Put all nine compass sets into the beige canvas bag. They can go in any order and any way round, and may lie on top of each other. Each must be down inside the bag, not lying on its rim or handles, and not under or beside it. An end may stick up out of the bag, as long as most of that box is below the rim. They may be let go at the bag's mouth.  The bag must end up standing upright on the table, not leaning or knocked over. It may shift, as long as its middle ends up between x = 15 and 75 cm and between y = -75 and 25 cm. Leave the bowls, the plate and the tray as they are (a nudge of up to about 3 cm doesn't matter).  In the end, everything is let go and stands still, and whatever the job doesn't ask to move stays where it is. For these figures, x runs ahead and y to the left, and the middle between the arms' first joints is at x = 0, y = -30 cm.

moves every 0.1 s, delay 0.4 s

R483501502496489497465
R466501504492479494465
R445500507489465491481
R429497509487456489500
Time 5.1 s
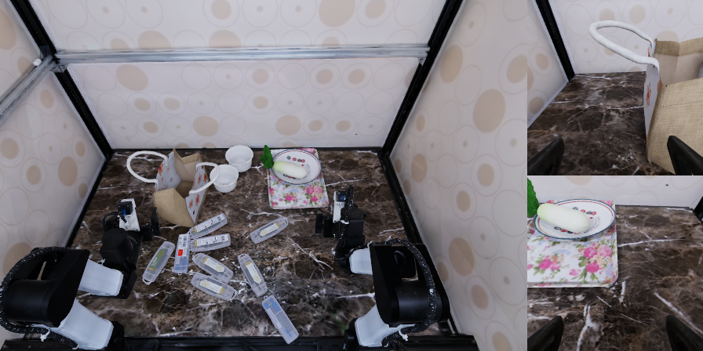C549 R554703388500548588600496503095 L403692385484516598599507515095

R422502504485450490500
R420509497483447490500
R419514490482445492500
R418513487483443494500
R416511484486442498500
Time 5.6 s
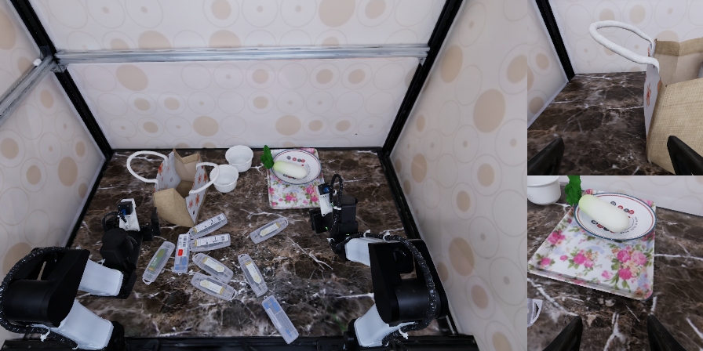C549 R537700393475558578592489538060 L403692385484516598599507515095

R416509481487442501500
R415509477490442505500
R414508475491443509500
R420510473493448513500
R428511472493453515500
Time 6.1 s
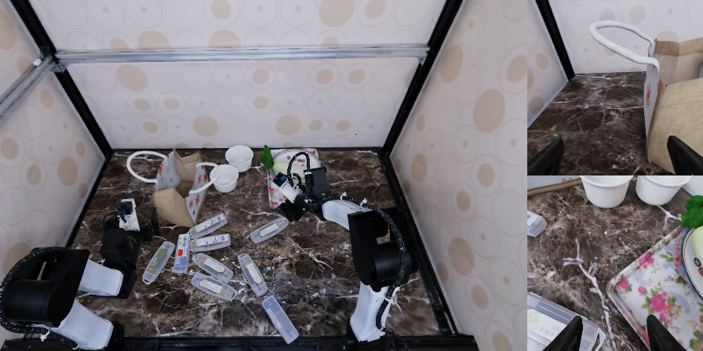C549 R507703398440570539547492588060 L403692385484516598599507515095

R447510472493463514500
R461508474493472512500
R480502476493482509500
R490497481494489507500
R496495484494494505500
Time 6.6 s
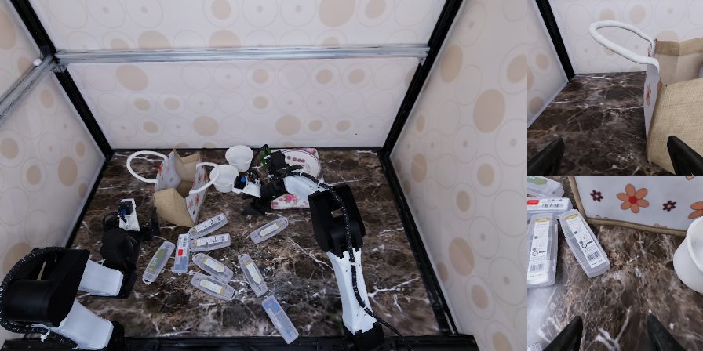C549 R477708398423564494489496599060 L403692385484516598599507515095

R497496488495496504500
R497496490495497503500
R497497491495497503500
R497497493496498503500
R497499495497499502500
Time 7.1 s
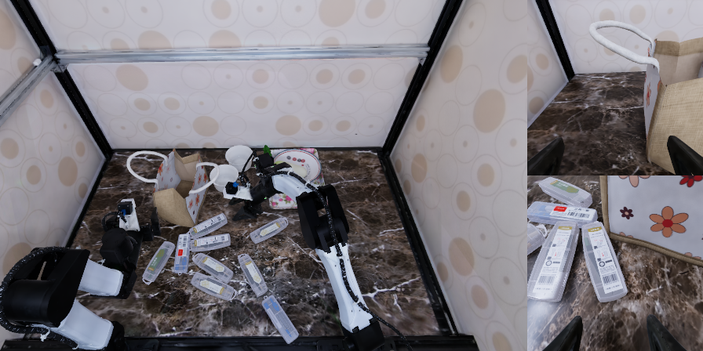C549 R473710395422560483476496597060 L403692385484516598599507515095

R498502496
R499503498
R499503498
R500503499
hold
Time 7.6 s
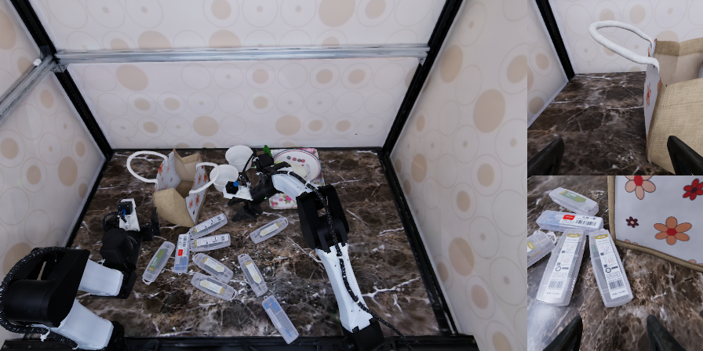C549 R472708393420556480474499597060 L403692385484516598599507515095

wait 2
R492506498500499500500
R483511495501498500500
R476515493
R474516494502497500500
R477513497
R482512501
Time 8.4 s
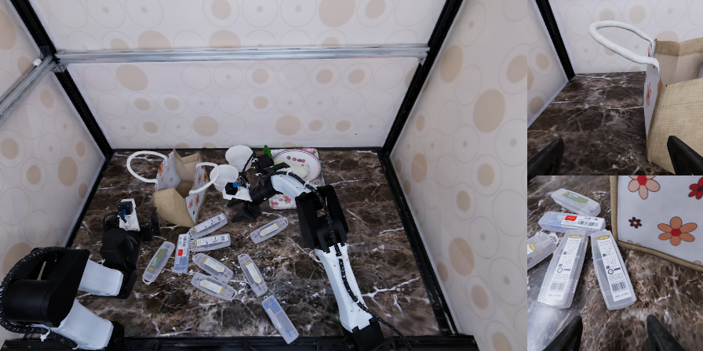C549 R471710392420556478473500596060 L403692385484516598599507515095

R487514502
R488514502
R492512502501502498500
R494508504502502498500
R497505507503503498500
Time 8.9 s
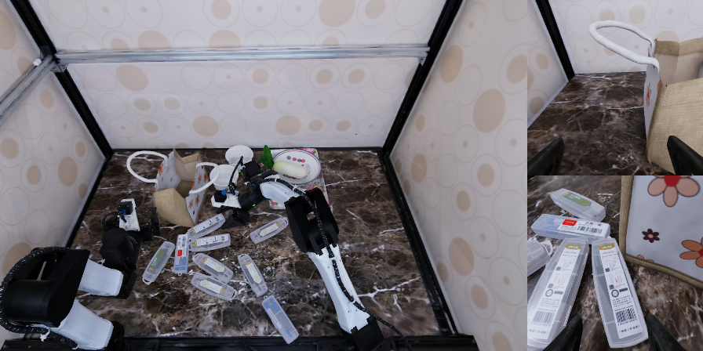C549 R461714388420555475469499595060 L403692385484516598599507515095

R499504507502503498500
R500505506502502498500
R501505505502502498500
R501505505502502498500
R501505505502502498500
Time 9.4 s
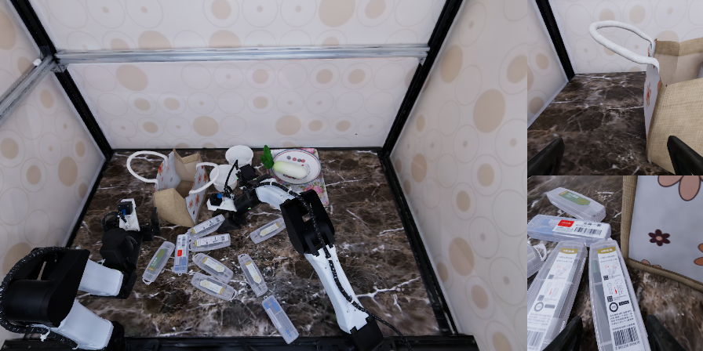C549 R459716387420554474470500595060 L403692385484516598599507515095

R501505504502501498500
R502504502
R502503501
hold
hold
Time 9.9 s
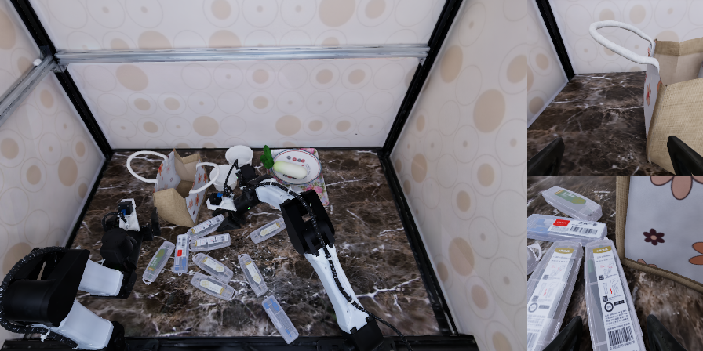C549 R459717388420555476471499596060 L403692385484516598599507515095

hold
hold
R500500500500500500460
R500500500500500500460
R500499500500500500471
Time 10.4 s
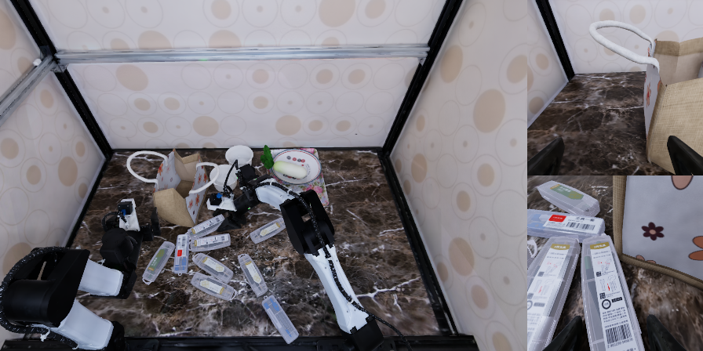C549 R459717388421557477471499596060 L403692385484516598599507515095

R500499500500500500476
R514489505500500500476
R528480509500500500476
R535466504500499502490
R539453501501500504490
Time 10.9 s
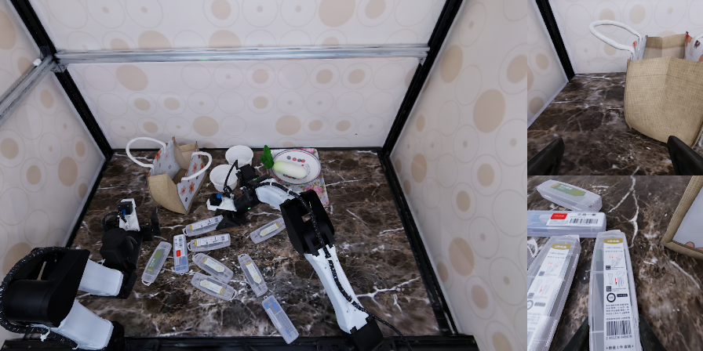C549 R459717388421557476471499596039 L403692385484516598599507515095

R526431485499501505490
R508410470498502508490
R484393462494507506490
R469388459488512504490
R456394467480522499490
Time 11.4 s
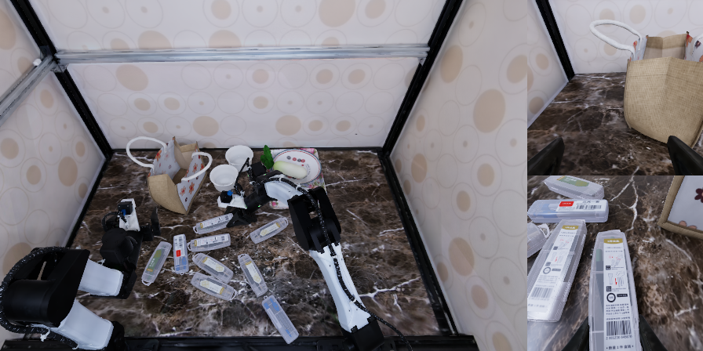C549 R471715389422558476473503596039 L403692385484516598599507515095

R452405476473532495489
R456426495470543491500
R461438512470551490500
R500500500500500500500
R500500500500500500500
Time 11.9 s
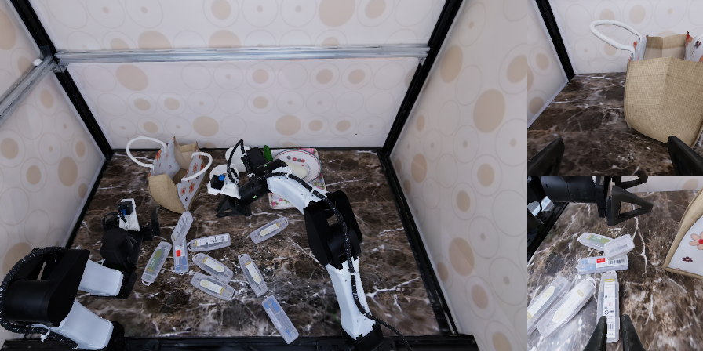C549 R460681375419556480488518598015 L403692385484516598599507515095

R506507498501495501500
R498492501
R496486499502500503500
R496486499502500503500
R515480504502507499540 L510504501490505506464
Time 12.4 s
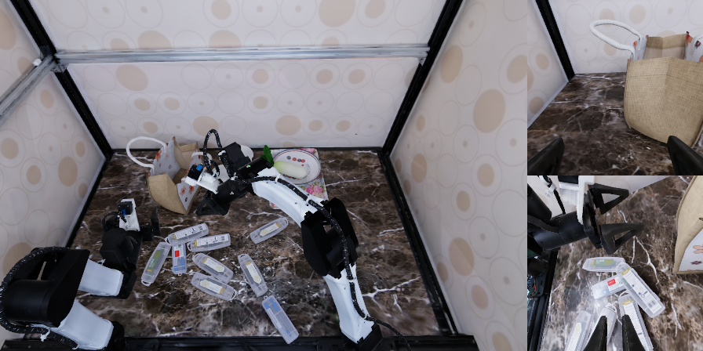C549 R454678374422561486510533594015 L403692385484516598599507515095

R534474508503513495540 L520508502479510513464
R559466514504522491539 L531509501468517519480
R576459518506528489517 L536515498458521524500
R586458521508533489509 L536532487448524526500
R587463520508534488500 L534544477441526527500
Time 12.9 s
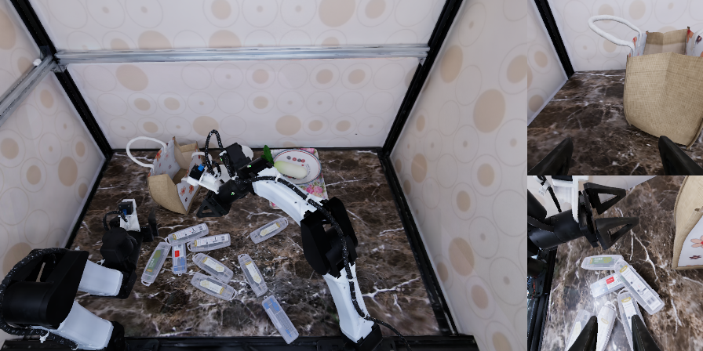C549 R455678374423563488513534593054 L404692385486521597599511512060

R586471518507535488500 L530547466438527526500
R585474518508536488500 L527544461438528525500
R587476517508538489500 L525541456439530523500
R588474516510539490500 L523536451440530522500
R589471516512539491500 L520529450443530519500
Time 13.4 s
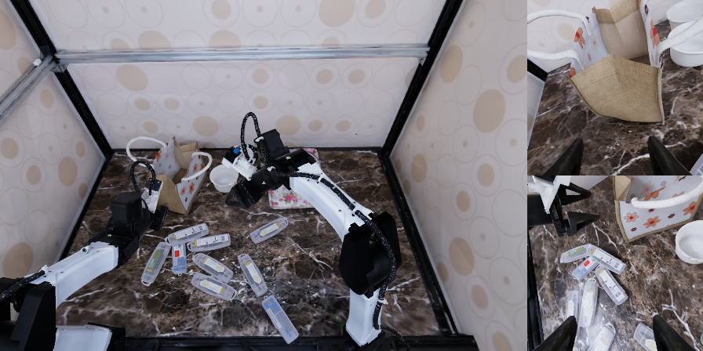C549 R484662380433571521550523584071 L418689389499560580590535475059

R590470515513540492500 L518523450446529517500
R584472515513538493500 L511516453455524513500
R578473514513536494500 L506510456463519510500
R562477512512530496500 L501504462474512506500
R550479510511524497500 L499500471482507504500
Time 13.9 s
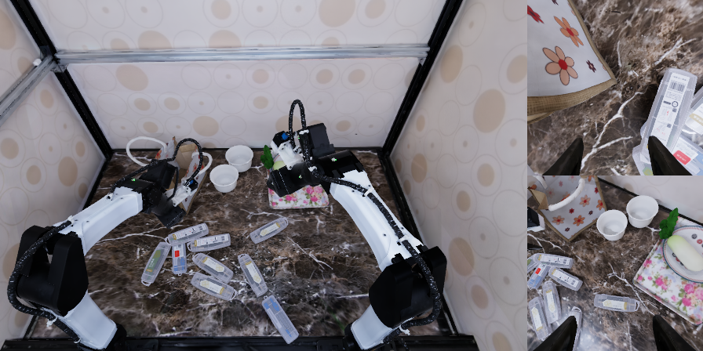C549 R515653386459574554584507554071 L430699383497596529564524427059

R532484506509516498500 L499500478488504502500
R520486504507510498500 L500500484491503501500
R512488502506506499500 L501501488493502500500
R509488502506505499500 L501501489494502500500
R509488501506504500500 L501501491495501500500
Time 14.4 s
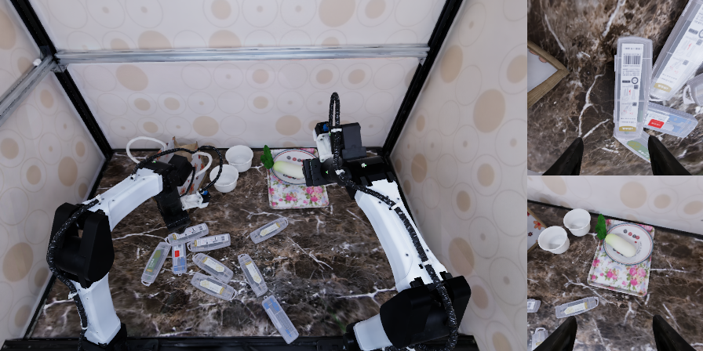C549 R536648389484570570597499524071 L431701375491600504552508415059

R508488501506504500500 L501500494497501500500
R507489501505503500500 L501500497
R505492501504502500500
R503497501
hold
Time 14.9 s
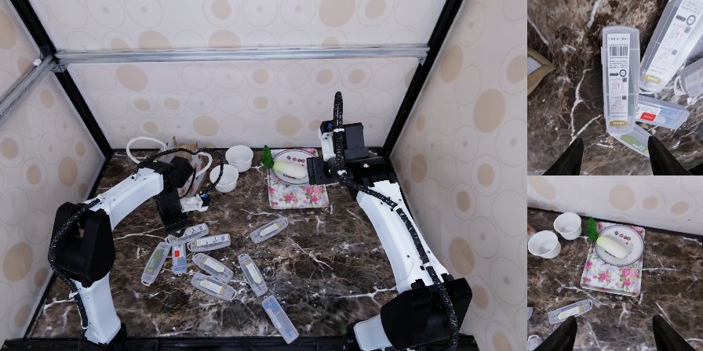C549 R537647389487569572598497521071 L431701372491600499550503414059

hold
hold
hold
L500508500
L500516500
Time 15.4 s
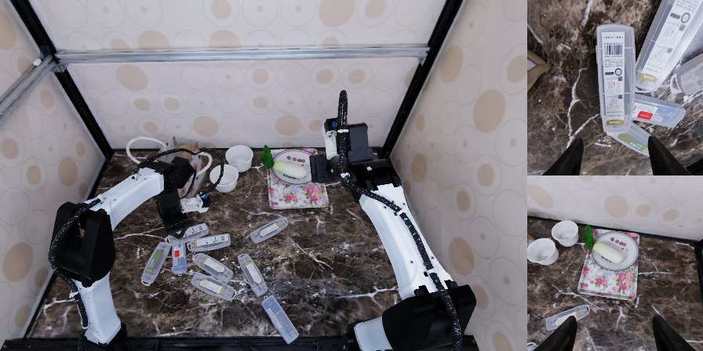C549 R539645389488566574598497518071 L431701372491600498550503413059

L500523499500500499500
L499528498
L500527500
L500525501
L500521502
L499519501
L499515501
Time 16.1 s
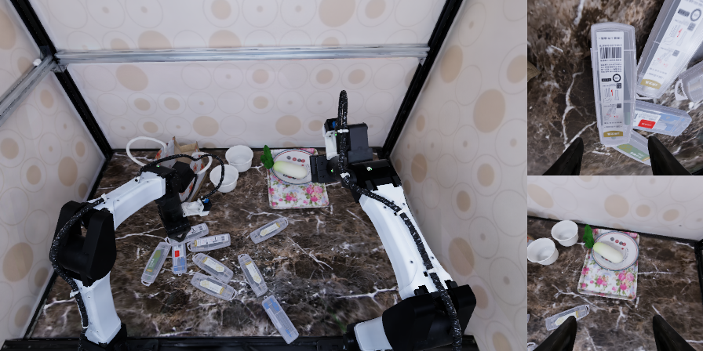C549 R539645389488566574598497518071 L431708371491600497550502413059

L499513500
L499510499
L498508498
L498507497
L498506497
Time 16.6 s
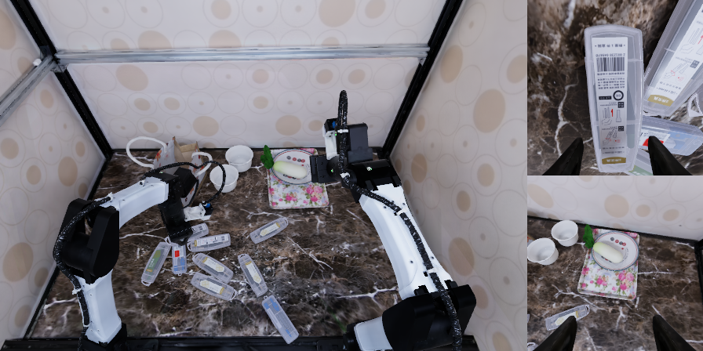C549 R539645389488566574598497518071 L431713372492600498550503413059

L498506497
L498506497
L498505497
L498503498
L499502500
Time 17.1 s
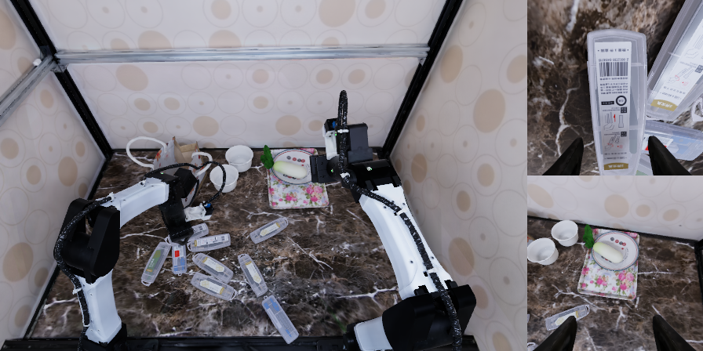C549 R539645389488566574598497518071 L432713372492600499550503413059

L499500501
hold
hold
hold
L500499500500500500460
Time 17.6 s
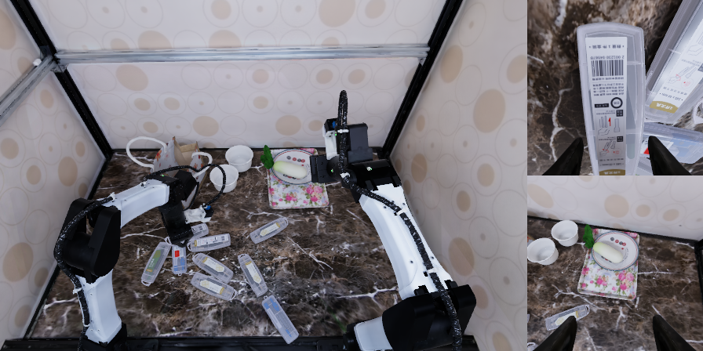C549 R539645389488566574598497518071 L431715371492600498550502413059

L500499500500500500460
L500499500500500500475
L500499500500500500477
L500480501502500499477
L499462501504499497477
L496434506516496490490
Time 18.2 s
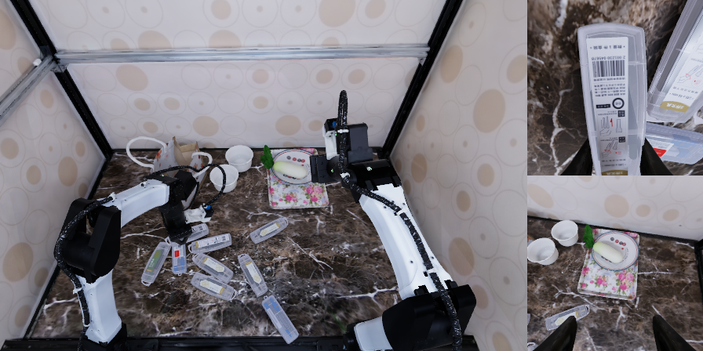C549 R539645389488566574598497518071 L431715371492600498549502413039

L493410512529493483490
L488399520539489479490
L487406524541487479490
L491428540536483481490
L493444555531479481490
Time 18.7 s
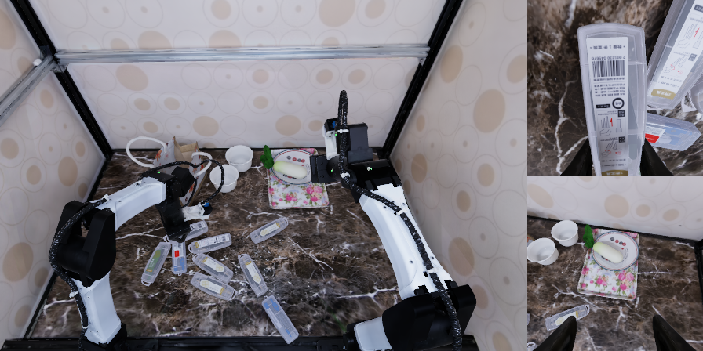C549 R539645389488566574598497518071 L431703372498600507552507415039

L494454575528473480490
L493451590528468478490
L495454600527467477490
L494458601526467476490
L494468592524469476490
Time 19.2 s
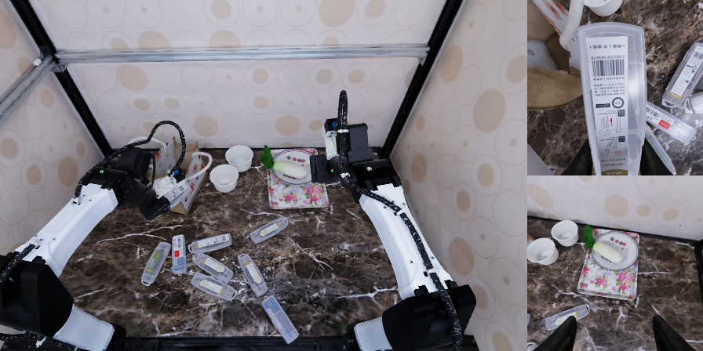C549 R539645389488566574598497518071 L425678383512588546572524435039

L494475583522471477490
L493484566520475480490
L493489554519479482490
L491496531517484488490
L489503514515489492490
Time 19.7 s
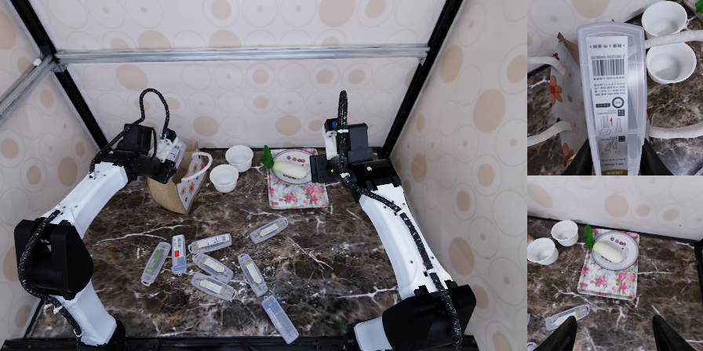C549 R539645389488566574598497518071 L425675415512575565594513468039

L489507503512492496490
L490496503513494497490
L491482506513495498490
L491485505509495499490
L492486504506495499490
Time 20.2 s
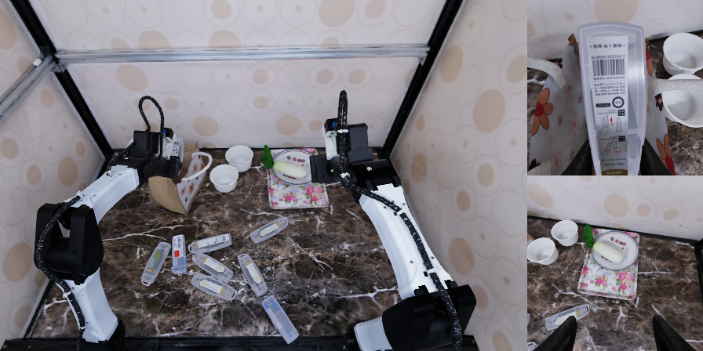C549 R539645389488566574598497518071 L425686423511570571599502483039

L492486503505496499490
L492486503505496499490
L492486503505496499490
L493486503505496499490
L494487502505497500490
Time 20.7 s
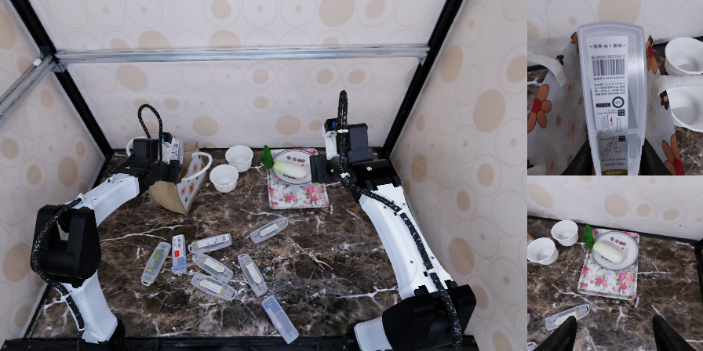C549 R539645389488566574598497518071 L425685424511565575599502484039

L497487503505498500490
L499487504504499500490
L501489504504500500490
L501491504503501500490
L502492504
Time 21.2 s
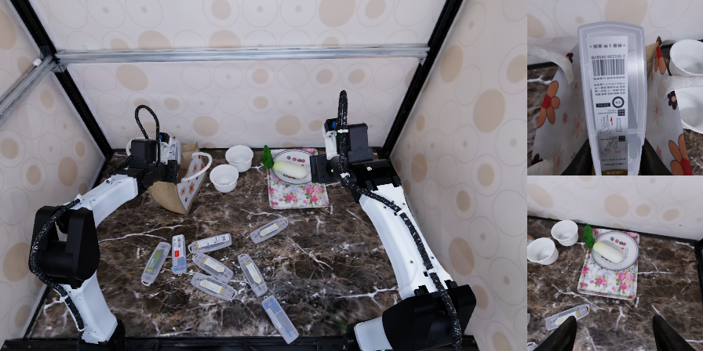C549 R539645389488566574598497518071 L423685423509564576599501488039

L502494503
L501495502
L501495502
L501495502
L501496502
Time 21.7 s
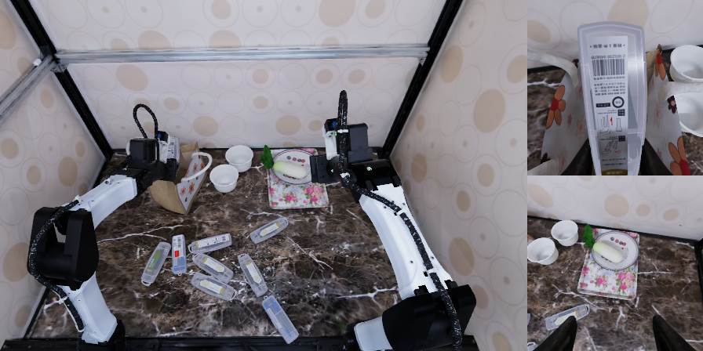C549 R539645389488566574598497518071 L422683424508562578599502488039

L500497501
hold
hold
hold
L500500500500500500522
L500500500500500500522
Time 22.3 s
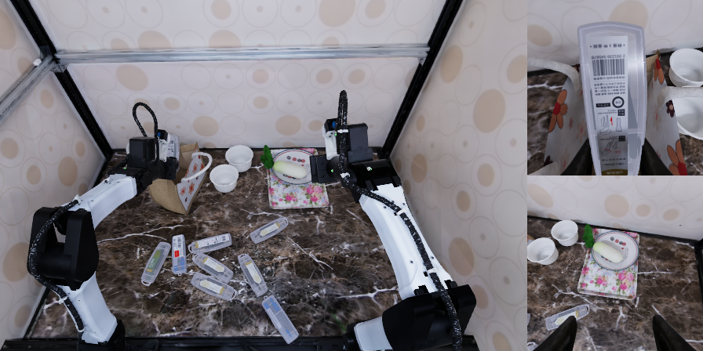C549 R539645389488566574598497518071 L423682425508562578599502488039

L500484499500500500518
L500470498
L496469483494500499500
L491478466488500499500
L484503440478499499507
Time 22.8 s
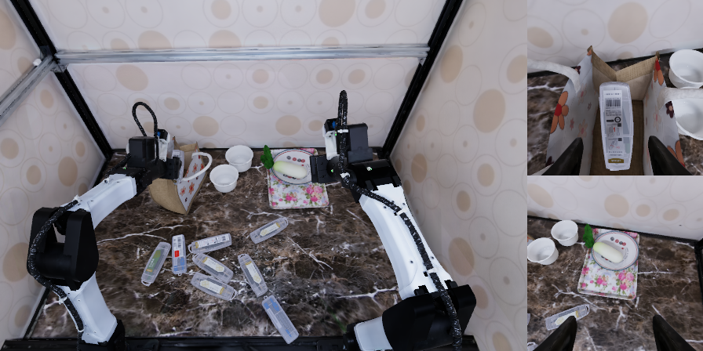C549 R539645389488566574598497518071 L422680425508560579599502488060

L481523422470500498507
L485546412463501500500
L491566406458502501500
L499583406453505503500
L502591406450506504500
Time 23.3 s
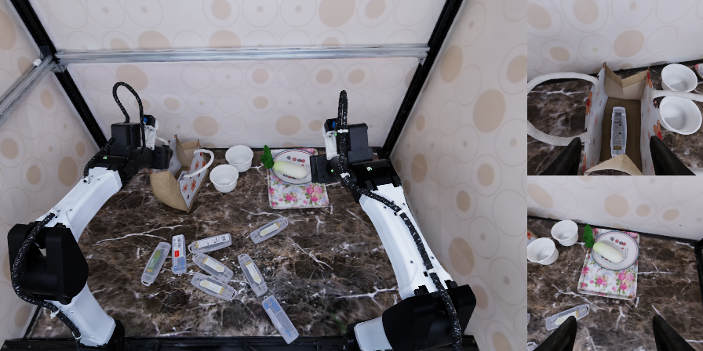C549 R539645389488566574598497518071 L418662416508562578599501490066

L503589406448508506500
L504584404448509506500
L504578408449510507500
L505576409449510507500
L504564421454509507500
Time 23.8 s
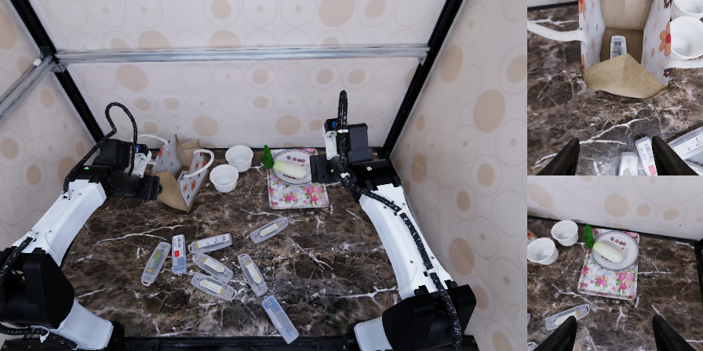C549 R539645389488566574598497518071 L414681387506589546599500487066

L501550431461508506500
L499532449472505505500
L498521460479503504500
L498516466483502503500
L499515469484502503500
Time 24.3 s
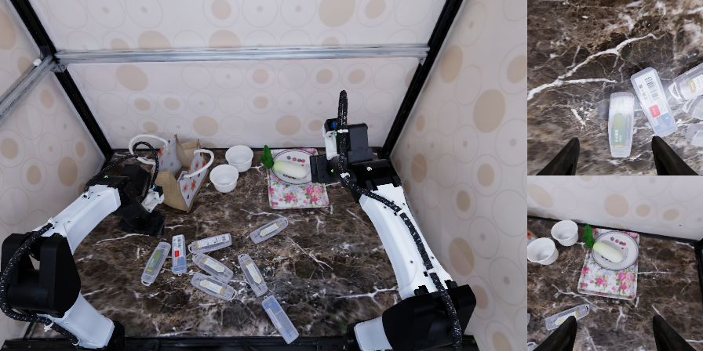C549 R539645389488566574598497518071 L416701364504600503597497478066

L499515470484502503500
L499515470484502503500
L499514473486502503500
L498508480490501502500
L499503489494500501500
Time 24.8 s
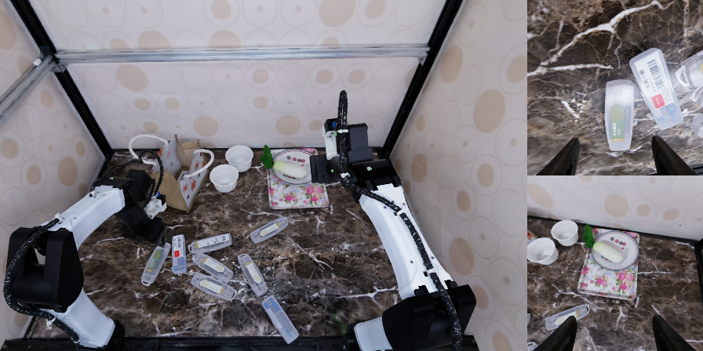C549 R539645389488566574598497518071 L416703361503600497597497476066

L499500496
hold
hold
L500499502
L500499502
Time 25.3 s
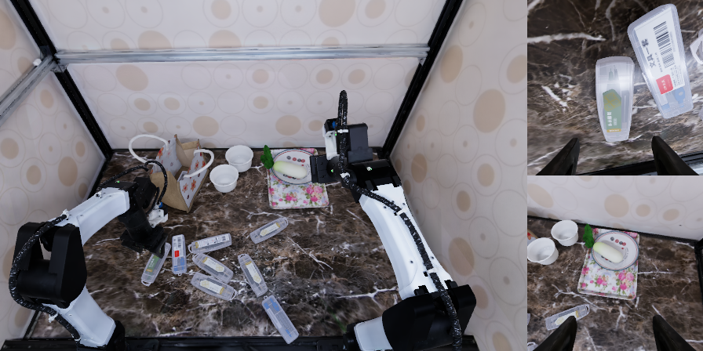C549 R539645389488566574598497518071 L415707354500599484597496475066

L500499502
L500499502
L500499502
L500499502
L500499502
L500499502
L501510501
L501522499501498500500
L501530498
L501534496
L501527500
L501520502
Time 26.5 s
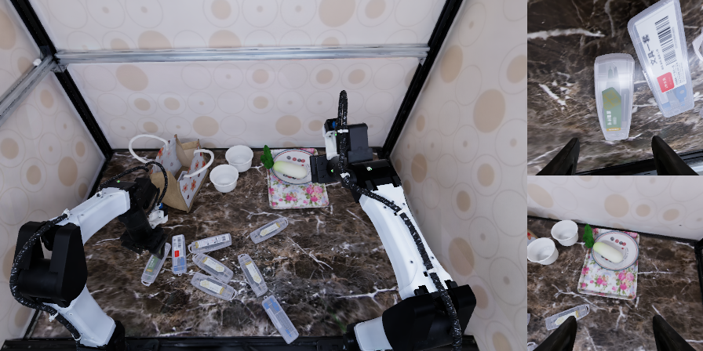C549 R539645389488566574598497518071 L415708354500599485597496475066

L501514503502499500496
L501511501
L501509499
L501507497
L501506496
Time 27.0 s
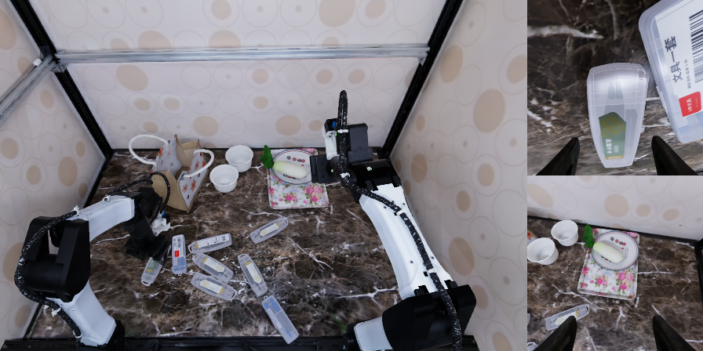C549 R539645389488566574598497518071 L415716353500599484597496476065

L501506496
L501506496
L501505496
L501503498
hold
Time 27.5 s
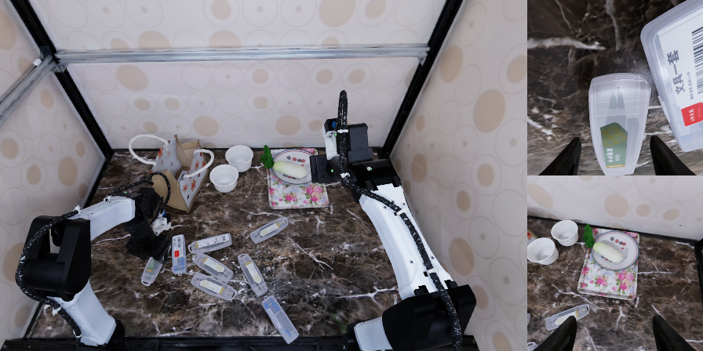C549 R539645389488566574598497518071 L415718354500599486597496476063

hold
hold
hold
L500500499500500500460
L499499499500500500460
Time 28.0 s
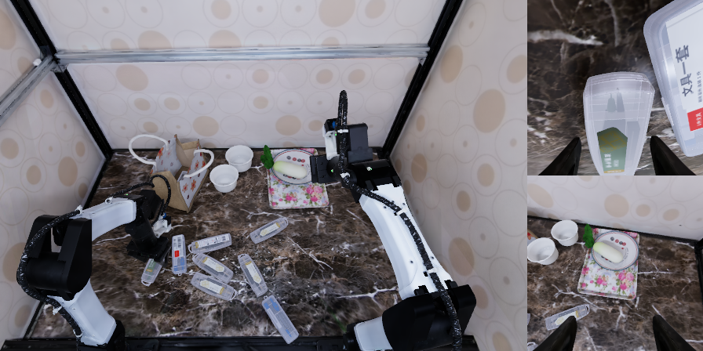C549 R539645389488566574598497518071 L416719353500599485597496477063

L500499500500500500471
L500498500500500500474
L499482504501500499474
L499464508502499499474
L499444527507497498490
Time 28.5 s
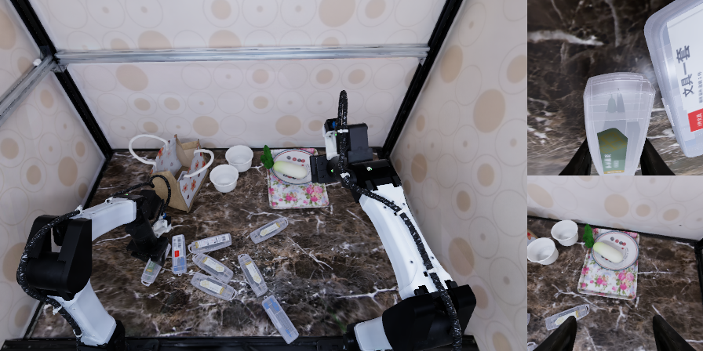C549 R539645389488566574598497518071 L416719353500599485597496477042

L499430545514495497490
L499425558519493495490
L498427559520491494490
L498431561521492493490
L501436563520493493490
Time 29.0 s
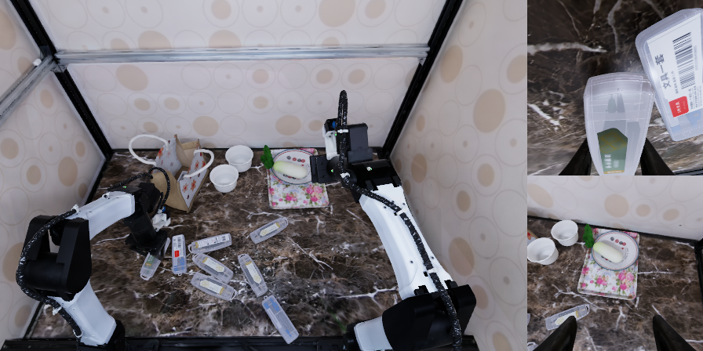C549 R539645389488566574598497518071 L416708361501599490597497477042

L505443566520496493490
L507447569521498493490
L510448572523501493490
L513447575525503494490
L516452577526504494490
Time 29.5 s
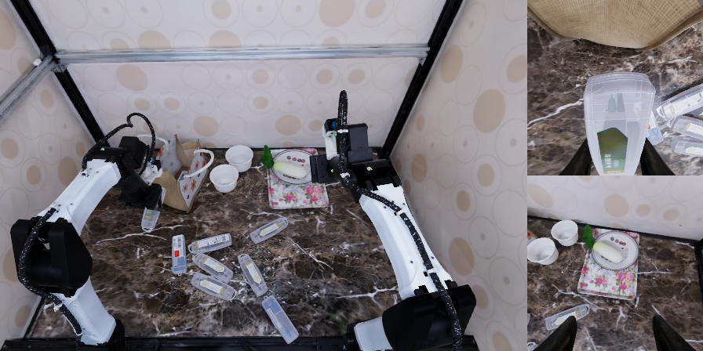C549 R539645389488566574598497518071 L417682387506598520599497484042

L519458577527505494490
L521472572524505494490
L524482569523505494490
L522495555520505494490
L518503543517505495490
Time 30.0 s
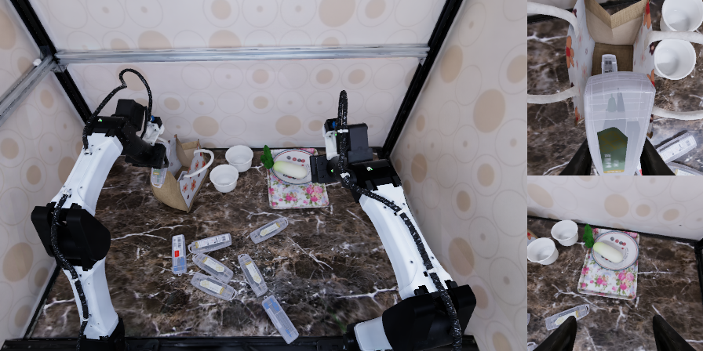C549 R539645389488566574598497518071 L421666416512588546598496482042

L510515524514503496490
L505523512514502496490
L503521504513502497490
L502500507518502496490
L503476518523502496490
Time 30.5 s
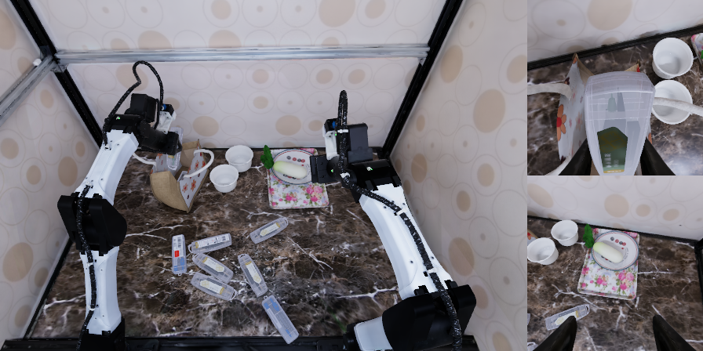C549 R539645389488566574598497518071 L427674432517582555597495478042

L502476515520502496490
L501474516516501497490
L501476514513501498490
L500477512510501498490
L499477511510501499490
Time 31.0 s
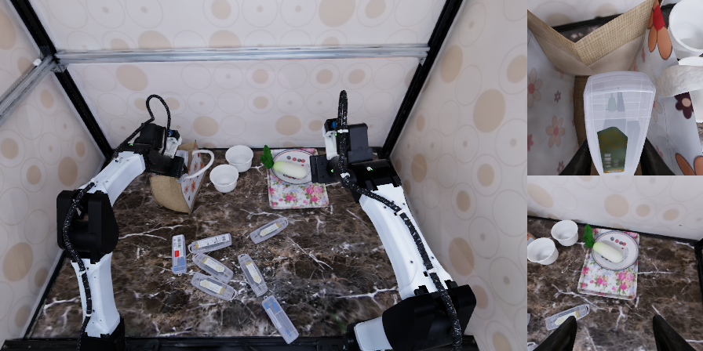C549 R539645389488566574598497518071 L427692427518581555597494477042

L499477510509501499490
L499477509509501499490
L500478508508501499490
L501480506507501499490
L501483504506501499490
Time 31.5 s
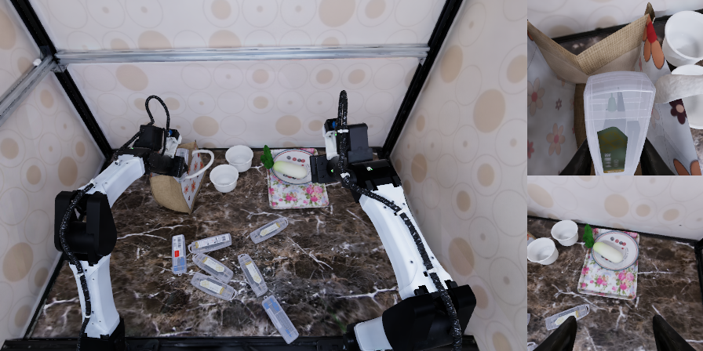C549 R539645389488566574598497518071 L427692428519579558597494477042

L501489503503501499490
L501497501
L500502500
L500503500
L499503500
